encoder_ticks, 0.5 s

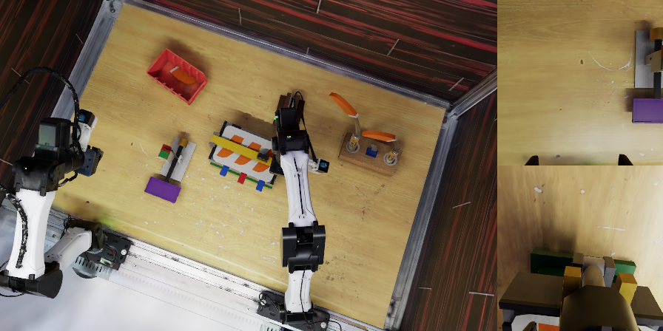R joints 23 122 110 -76 0 109, 384 -138 116, 2 2 -100, -100 -8 -2, 55. L joints 10 61 76 -80 5 10, 214 332 263, 42 0 -91, -1 -100 0, 49. Camera 69 -144 1469, 20 7 -98, 33 -94 0
2309,3440,3299,1182,2044,3287,55,2159,2747,2912,1138,2100,2161,49

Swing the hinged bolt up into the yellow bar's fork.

2301,3434,3288,1169,2048,3056,56,2159,2747,2912,1138,2100,2161,50
